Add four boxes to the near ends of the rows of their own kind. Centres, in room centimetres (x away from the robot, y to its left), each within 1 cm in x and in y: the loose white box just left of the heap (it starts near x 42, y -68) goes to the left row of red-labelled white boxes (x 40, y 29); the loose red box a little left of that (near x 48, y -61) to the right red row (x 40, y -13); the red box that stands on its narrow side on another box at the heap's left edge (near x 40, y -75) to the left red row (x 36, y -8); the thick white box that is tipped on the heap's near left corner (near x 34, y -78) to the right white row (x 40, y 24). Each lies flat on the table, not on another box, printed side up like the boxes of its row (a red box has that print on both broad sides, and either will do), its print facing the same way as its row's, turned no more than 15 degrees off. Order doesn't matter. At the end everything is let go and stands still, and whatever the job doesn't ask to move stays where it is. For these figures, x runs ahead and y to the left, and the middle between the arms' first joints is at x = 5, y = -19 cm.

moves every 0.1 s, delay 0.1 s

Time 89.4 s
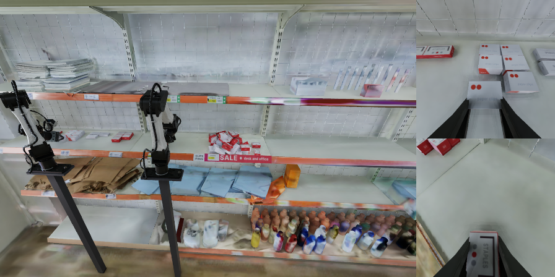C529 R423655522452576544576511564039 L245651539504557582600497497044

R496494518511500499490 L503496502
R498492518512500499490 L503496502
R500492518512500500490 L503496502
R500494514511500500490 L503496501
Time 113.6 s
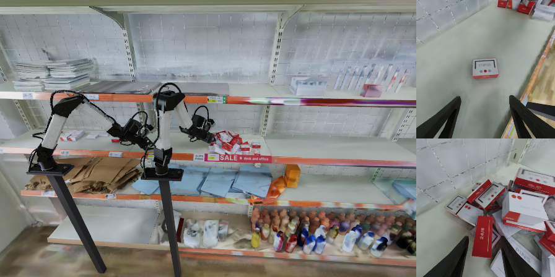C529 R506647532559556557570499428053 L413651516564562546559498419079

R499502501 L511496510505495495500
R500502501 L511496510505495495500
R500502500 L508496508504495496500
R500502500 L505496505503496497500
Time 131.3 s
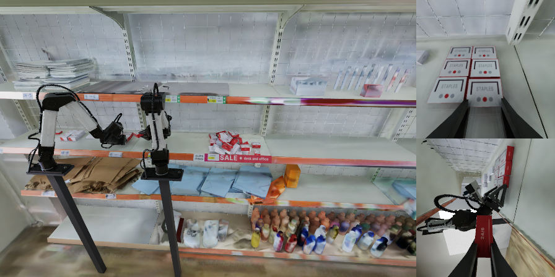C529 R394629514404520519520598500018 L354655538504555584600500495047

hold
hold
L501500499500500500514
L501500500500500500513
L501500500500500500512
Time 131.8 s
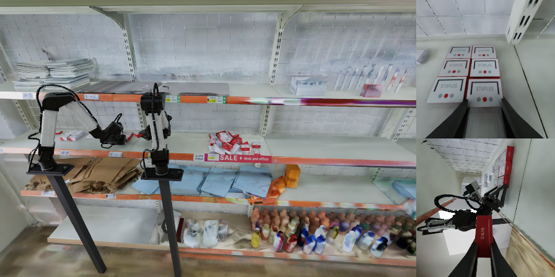C529 R394629514404520519520598500018 L354655538504555583600500495058

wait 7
L502494501501500498500
L503488502502500497500
L504483502502500496500
L504478502503500495500
L503475502503500495500
L503472501503500496500
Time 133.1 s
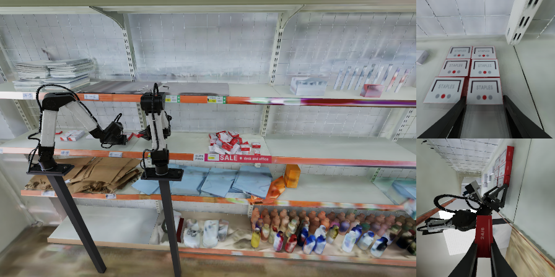C529 R394629514404520519520598500018 L354654538505554584600499495059

L501472495502500497500
L499473489
L502470480500504499500
L506468471500508499500
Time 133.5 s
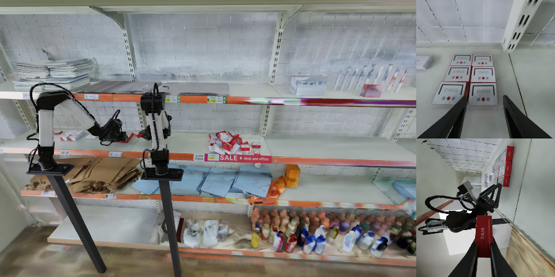C529 R394629514404520519520598500018 L356647537508552585600495493059

L511468464499514499520
L514470461498518499520
L517474460498522500510
L519477460499524501500
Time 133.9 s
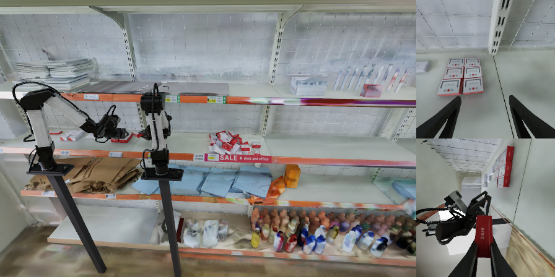C529 R394629514404520519520598500018 L362636527524550583597490479078

L521480461499525501500
L522481462500526501500
L523480463501526500500
L524480463502527499500
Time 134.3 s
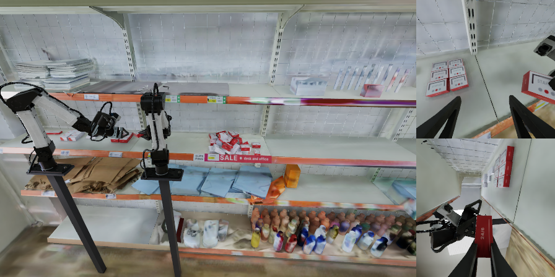C529 R394629514404520519520598500018 L369630517543549576589489457078

L518485473501520499500
L519484476502519497500
L520483478503518496500
L520481478503517494500
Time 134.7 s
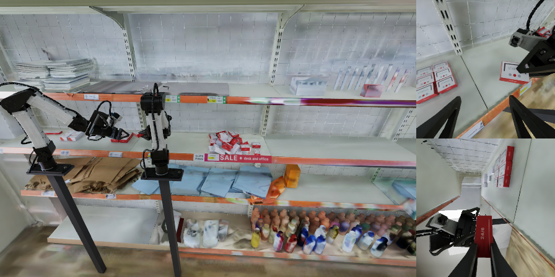C529 R394629514404520519520598500018 L374628510555550567581490442078

L522480482503516493500
L521481487503513493500
L520483490503512493500
L519484492503510493500
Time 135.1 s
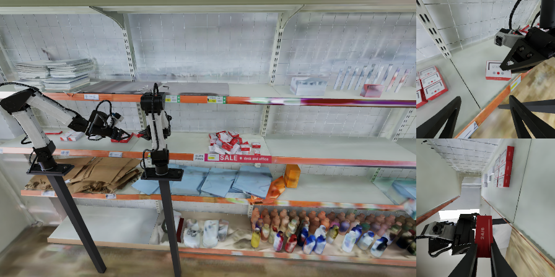C529 R394629514404520519520598500018 L378627507563548562574489433078

L516486493502508494500
L514490496502506495500
L514491499501504496500
L514492502501504496500
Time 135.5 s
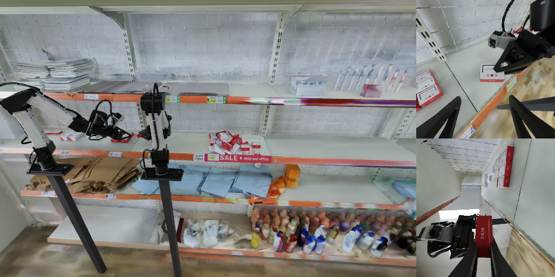C529 R394629514404520519520598500018 L380627507565547559571489430078

L515490503501503495500
L515484503502503494500
L514480502503503493500
L512479502503503493500
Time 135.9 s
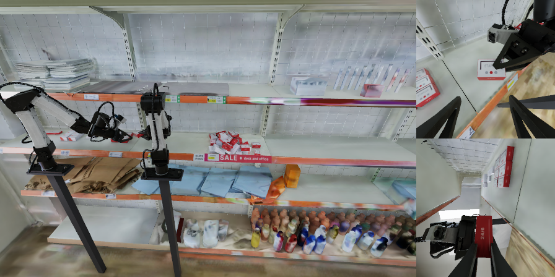C529 R394629514404520519520598500018 L381629506565548558570490430078

L511480502502502493500
L511482501502502494500
L510482501502502494500
L510482502502502494500
L510482502502502494500
L510482501502502494500
L510482501502502494500
L510482501502502494500
L510482502502502494500
L510482502502502494500
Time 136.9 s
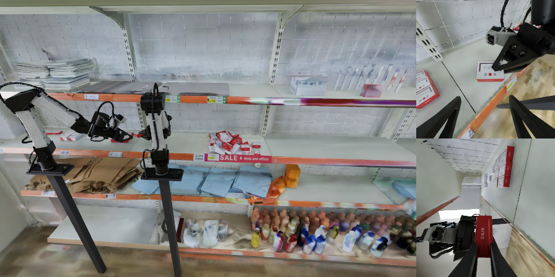C529 R394629514404520519520598500018 L382629507566547558570489429078

L509484501501502495500
L507487501501502496500
L507487501501502496500
L506488501501501496500
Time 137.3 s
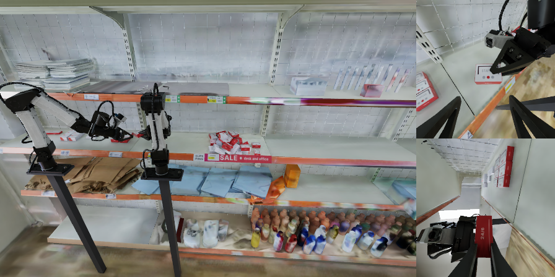C529 R394629514404520519520598500018 L383628506567546558569489429078

L506488501501501496500
L506488502501501496500
L506488502501501496500
L506488501501501496500
L506488501501501496500
L506488502501501496500
L506488501501501496500
L506488501501501496500
L509489503501501494500
L512489505502500492500
L514491507502500491500
L514492508502500490500
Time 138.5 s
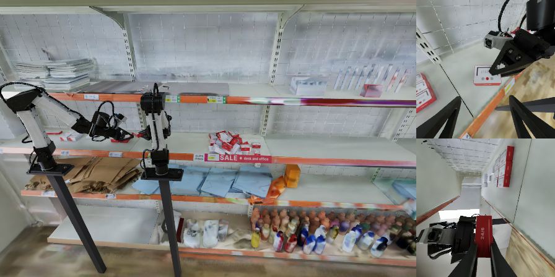C529 R394629514404520519520598500018 L384628507568544558569488429078

L516491510501500491500
L517492511501501492500
L515490509501501493500
L515489509501501493500
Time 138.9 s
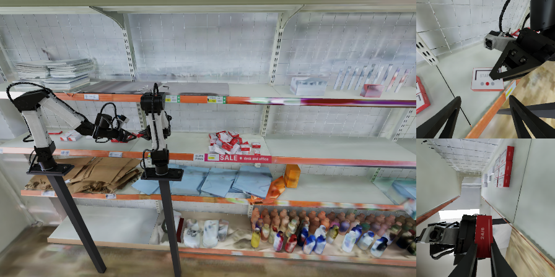C529 R394629514404520519520598500018 L387631510569542559569486429078

L515489508501501494500
L515490508501501494500
L512490506501501495500
L510491506501501496500
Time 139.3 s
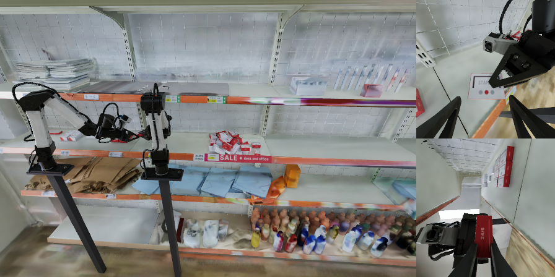C529 R394629514404520519520598500018 L389631511569541559569485429078

L510492506501501496500
L510492506501501497500
L508494505
L506494504500501498500
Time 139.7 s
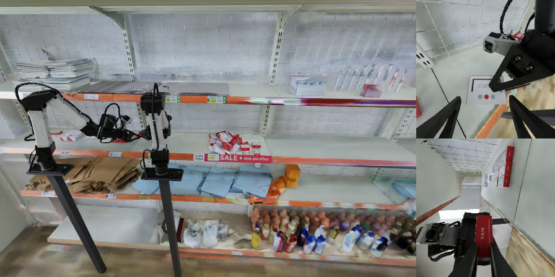C529 R394629514404520519520598500018 L391632512569541559569485429078

L505494504
L505493503
L505493503
L505494502
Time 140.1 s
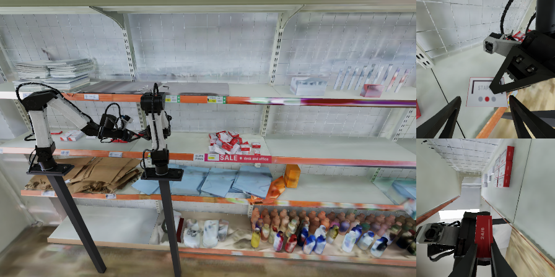C529 R394629514404520519520598500018 L391632513570541559569485429078

L505494502
L504494502
L504494502
L504493502
L504493502
L504493502
L504494502
L504494502
L504494502
L503495501
L503495501
L503496501
L503496501
L503496501
L503496501
L503496501
L502496501
L501498501
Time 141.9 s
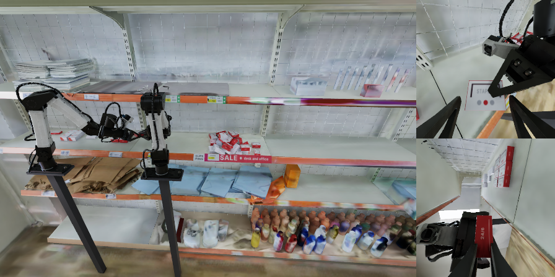C529 R394629514404520519520598500018 L392630513570540559568484429078

hold
hold
hold
L500499500501500500460
L500499500501500500460
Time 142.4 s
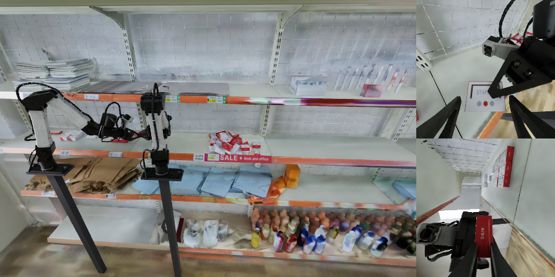C529 R394629514404520519520598500018 L392630513570540558568484429059

L500499500500500500460
L500499500500500500460
L500499500500500500460
L500499501500500500460
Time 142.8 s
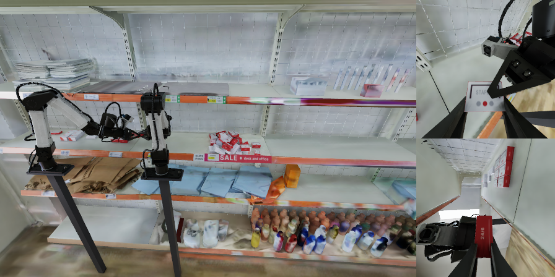C529 R394629514404520520520598500018 L392630513571540558568484428052

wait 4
R500500500500500500534
R500500500500500500534
R500500500500500500526
hold
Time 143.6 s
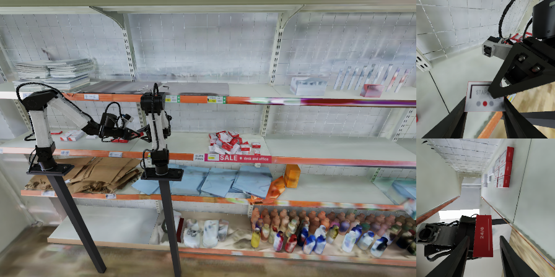C529 R394629514404520520520598500050 L392630514571540558568483429052

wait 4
R505500503500502500500
R510500506500504500500
R522500512500509500500
R532500517500513500500
R538500519500515500500
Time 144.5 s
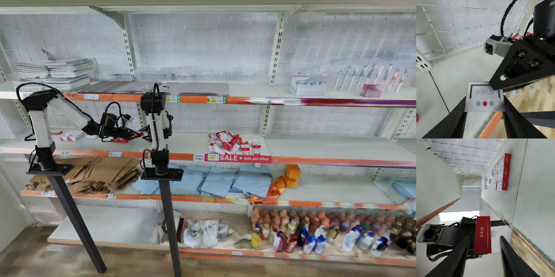C529 R399628517406520527520598499051 L392630514571540558568484429052

R537501518499515500500
R529502514499512500500 L492502499500496501490
R522502510499509500500 L484505500499493503490
R512502505499505500500 L470509500497487504490
